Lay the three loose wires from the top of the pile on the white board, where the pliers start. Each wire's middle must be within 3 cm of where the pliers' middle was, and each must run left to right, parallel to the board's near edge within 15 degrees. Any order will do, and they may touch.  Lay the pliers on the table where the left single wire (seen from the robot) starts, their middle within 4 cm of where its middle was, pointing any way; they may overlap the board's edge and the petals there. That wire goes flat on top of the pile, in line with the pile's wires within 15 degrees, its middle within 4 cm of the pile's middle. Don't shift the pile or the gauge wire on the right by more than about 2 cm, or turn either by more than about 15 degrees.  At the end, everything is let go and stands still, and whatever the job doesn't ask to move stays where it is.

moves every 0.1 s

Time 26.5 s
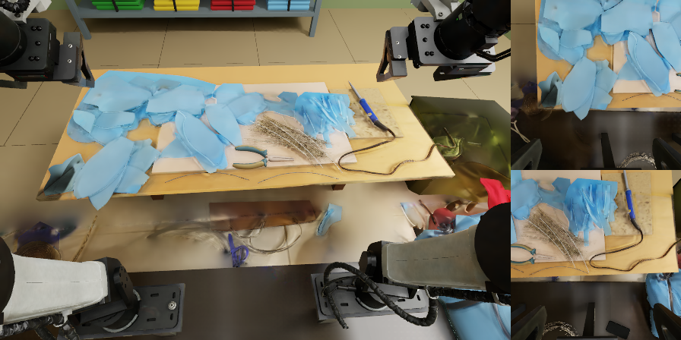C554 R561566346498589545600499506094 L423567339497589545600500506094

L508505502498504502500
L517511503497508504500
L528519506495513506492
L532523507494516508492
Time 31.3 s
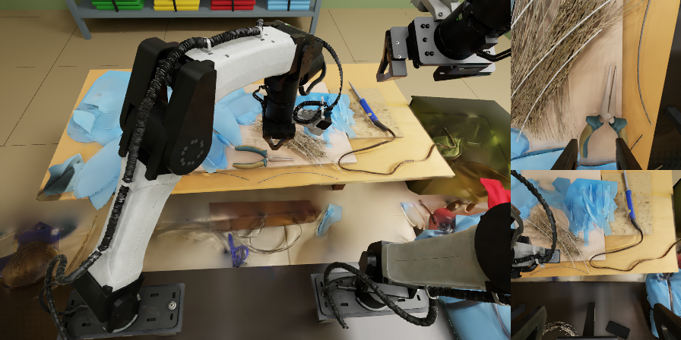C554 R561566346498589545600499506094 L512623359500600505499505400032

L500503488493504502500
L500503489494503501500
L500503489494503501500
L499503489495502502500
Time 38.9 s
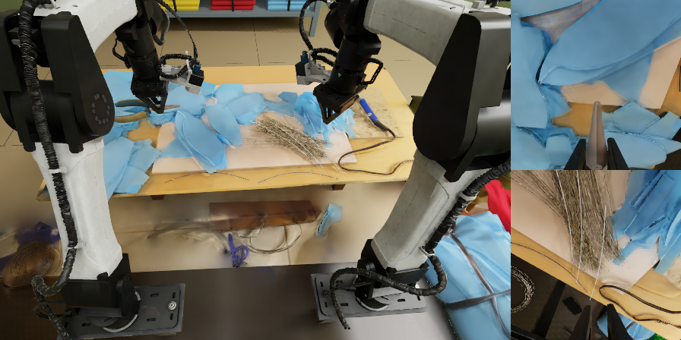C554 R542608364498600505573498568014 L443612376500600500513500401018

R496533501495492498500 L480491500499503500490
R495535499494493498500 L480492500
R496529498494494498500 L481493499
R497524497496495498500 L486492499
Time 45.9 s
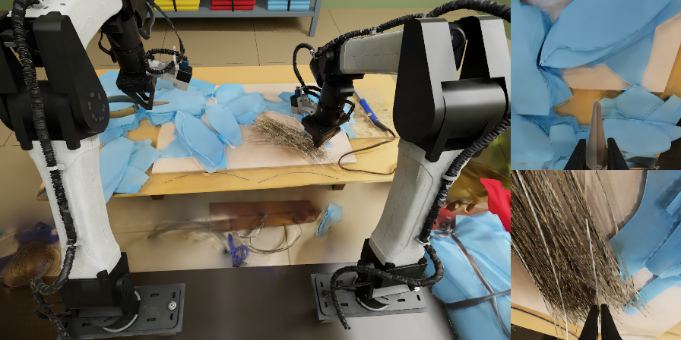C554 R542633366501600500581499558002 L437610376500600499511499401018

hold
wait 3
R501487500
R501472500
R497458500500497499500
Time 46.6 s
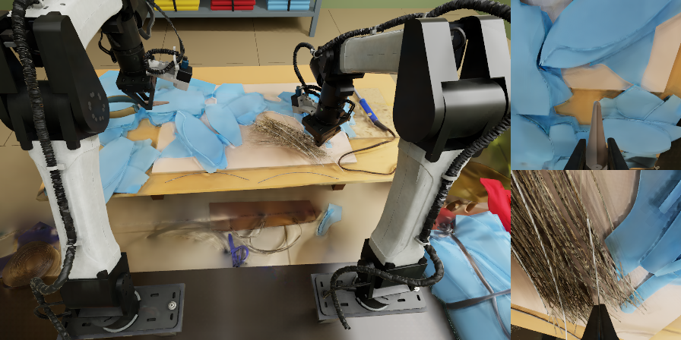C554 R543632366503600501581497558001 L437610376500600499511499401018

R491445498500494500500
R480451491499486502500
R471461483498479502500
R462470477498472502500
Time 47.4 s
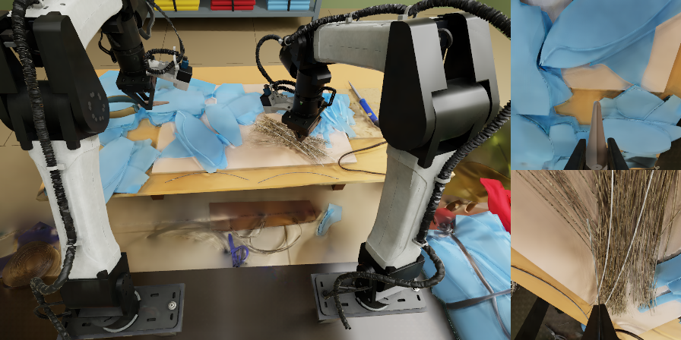C554 R529625363504600499558498582001 L437610376500600499511499401018

R462475482500469504500
R461475482500468505500
R461475482500468505500
R460476483499468505500
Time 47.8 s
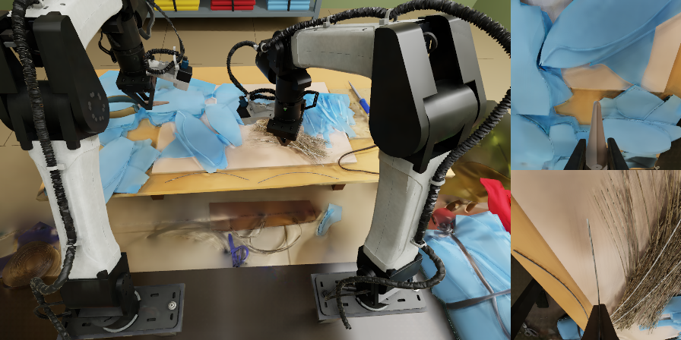C554 R517624359504600500529499596001 L437610376500600499511499401018

R460478484499469505500
R465489485499472504500
R471501485497476504500
R481511488497483503500
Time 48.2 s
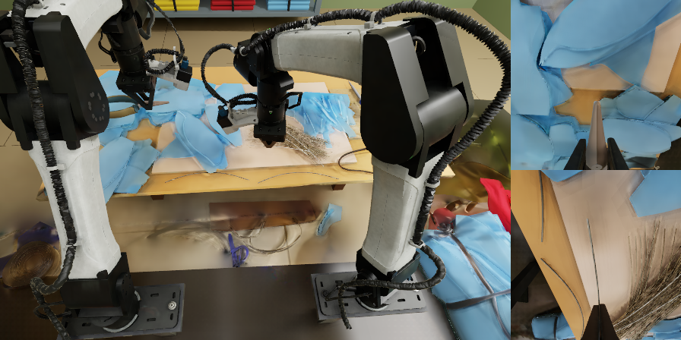C554 R508623357504600502508498600001 L437610376500600499511499401018

R487516492497489503500
R490516493498492504500
R489507495499494504500
R489504496499495505500
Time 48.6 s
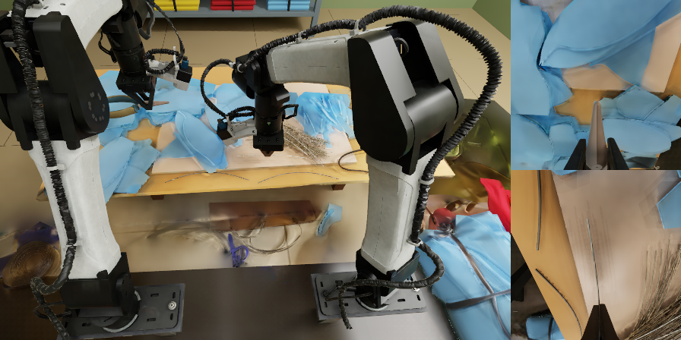C554 R508630356505600500503500600001 L437610376500600499511499401018

R489502496499495505500
R490504494498495504500
R491503493498495504500
R490502494498495504500
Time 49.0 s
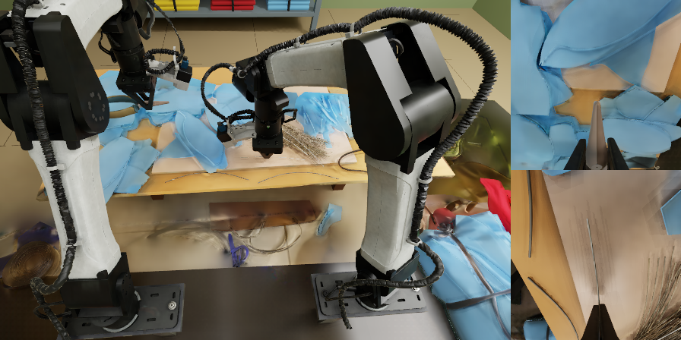C554 R508633356504600501502499600001 L437610376500600499511499401018

R490501494498495504500
R490502495498495504500
R490503494498495504500
R491500493498495504500
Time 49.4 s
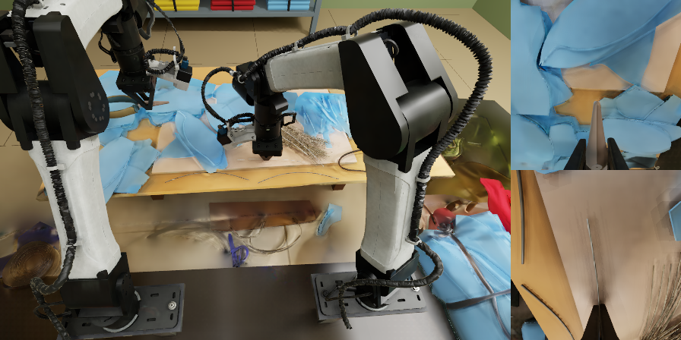C554 R508635356504600502502498600001 L437610376500600499511499401018

R491497493498495504500
R490494494498495504500
R490494494498495504500
R490494494498496504500
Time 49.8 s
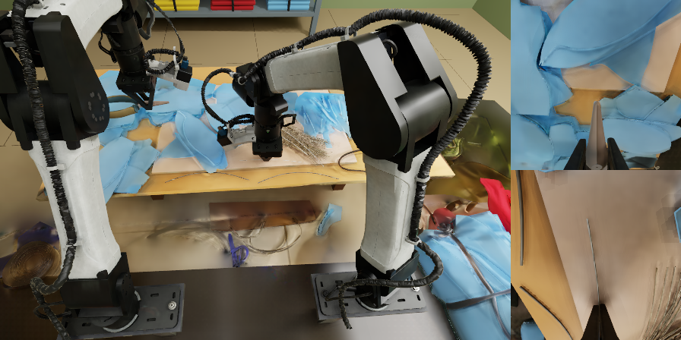C554 R507636356503600502501498600001 L437610376500600499511499401018

R491495494498496503500
R493495495498497503500
R495495497498498502500
R498495498
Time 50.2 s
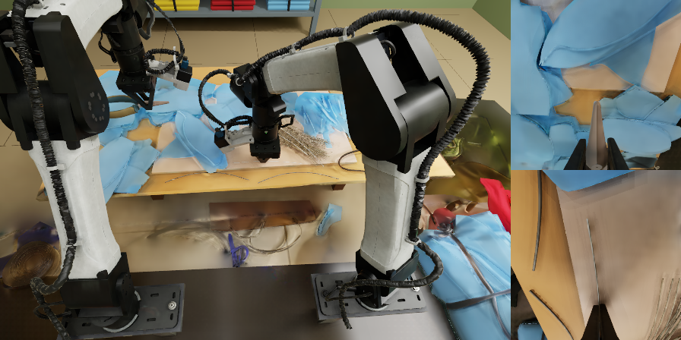C554 R506636355501600500498500600001 L437610376500600499511499401018

R499495499
R499495500
R499495500
R500496501
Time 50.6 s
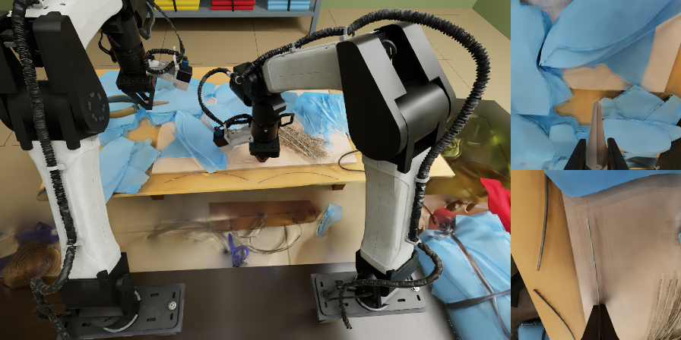C554 R505635355500600499497501600001 L437610376500600499511499401018

R501498500
R502499500
hold
hold
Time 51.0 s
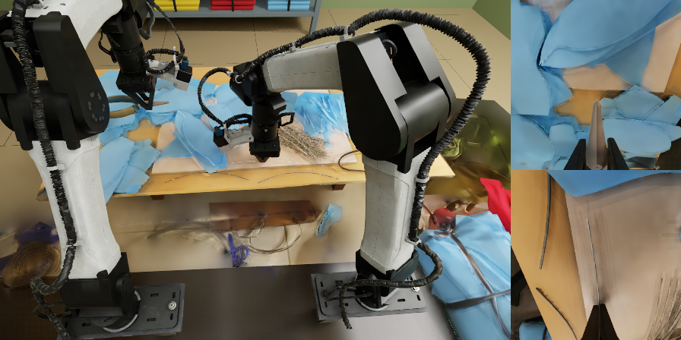C554 R505635354501600499497501600001 L437610376500600499511499401018

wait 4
R501499501501501500514
R501499501501501500509
R501499501501501500506
hold
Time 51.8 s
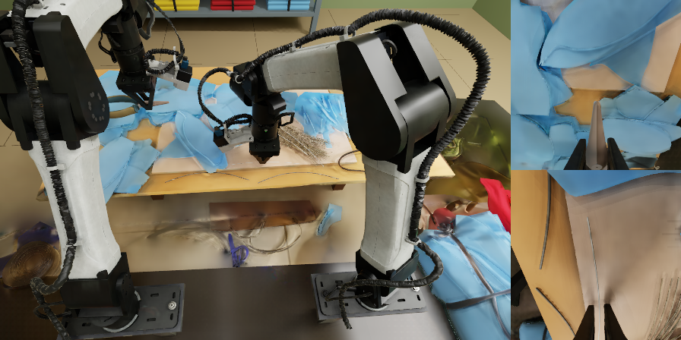C554 R505635354501600499497501600009 L437610376500600499511499401018

hold
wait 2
R501485501501501500506
R501471502501501500506
R505461508501508500500
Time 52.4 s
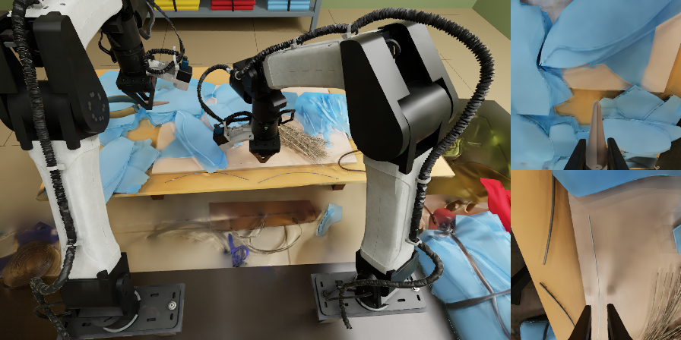C554 R505633354501600499497501600014 L437610376500600499511499401018

R509457515501515500500
R516469517499521499500
R522483517497525499500
R523495515496527498500
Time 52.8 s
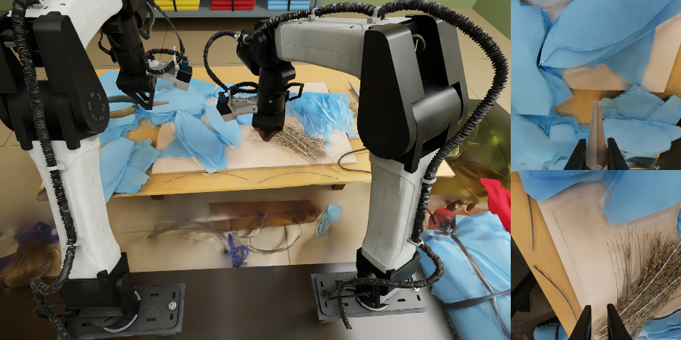C554 R508620362498600503517497599014 L437610376500600499511499401018

R520502515495527498500
R518506517495527498500
R517510519495527498500
R517514518494526498500
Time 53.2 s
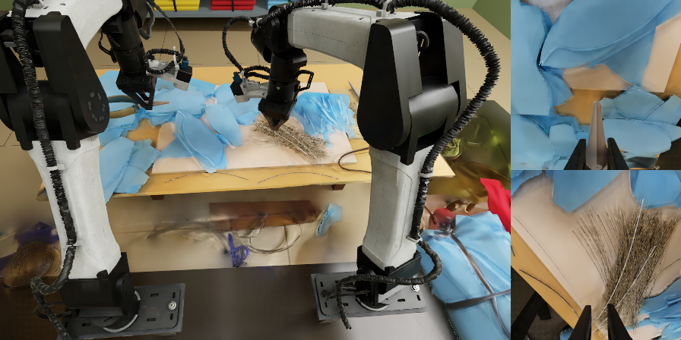C554 R513618368498600504541497591014 L437610376500600499511499401018

R515515516495524498500
R512515512495520498500
R509518507495514498500
R506520504495510498500
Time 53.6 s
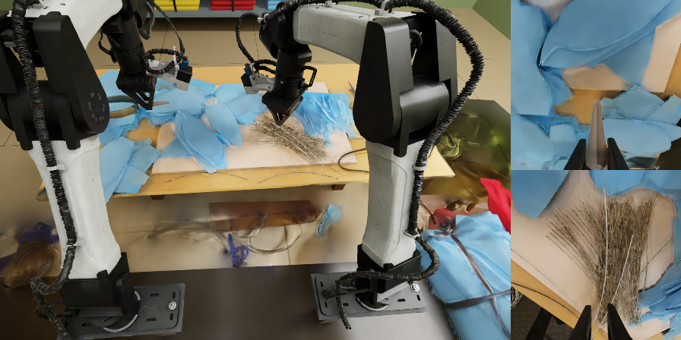C554 R516619372499600503557498582014 L437610376500600499511499401018

R504522503496507499500
R504523503496505499500
R504524504497505499500
R504526504497504499500
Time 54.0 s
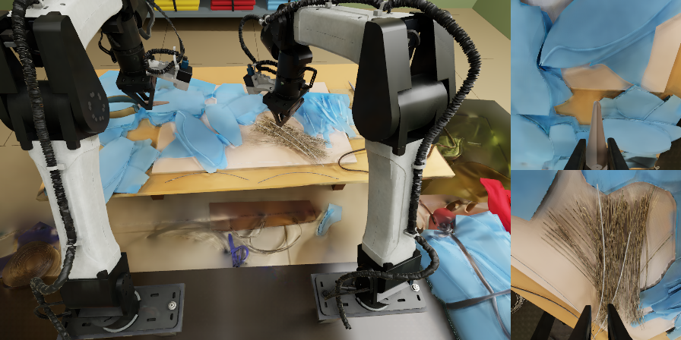C554 R517620373499600502560499580014 L437610376500600499511499401018

R503527504497504499500
R502525503497503499500
R502523503497502499500
R502522503497502499500
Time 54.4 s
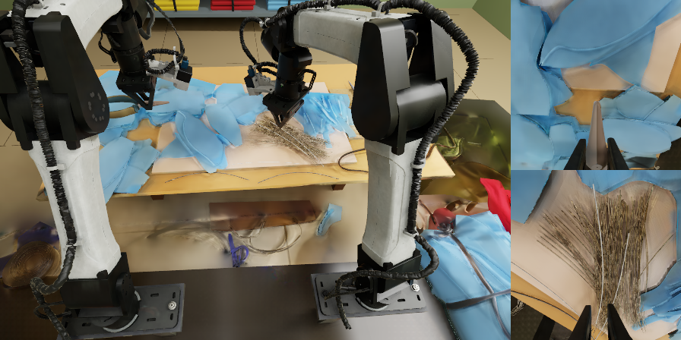C554 R517621373499600502562499579014 L437610376500600499511499401018

R502521502497502499500
R502521502497502499500
R502518501497501499500
R501511501
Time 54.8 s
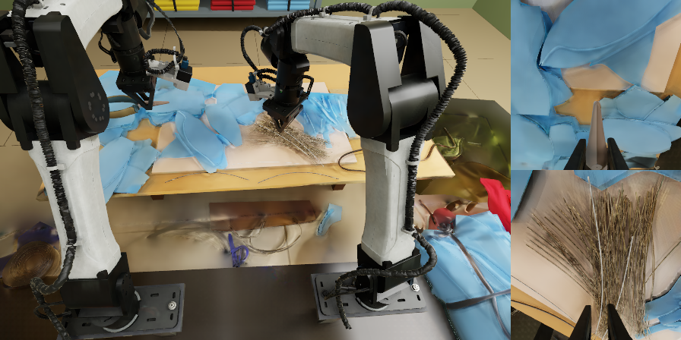C554 R518625373500600500563500578014 L437610376500600499511499401018

R500503501
hold
hold
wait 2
R502505500
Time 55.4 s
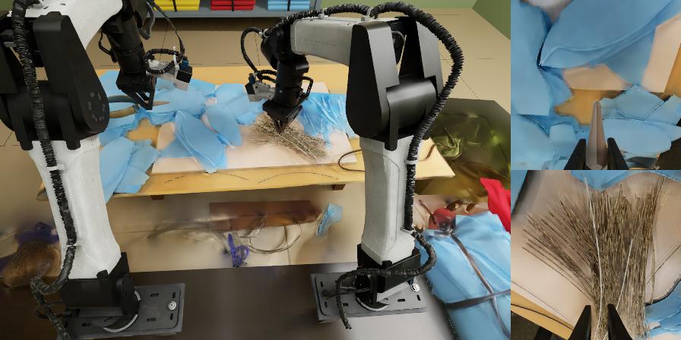C554 R518627374500600499563500578014 L437610376500600499511499401018

R503509501
R503512501500498500500
R502510503
R500510503
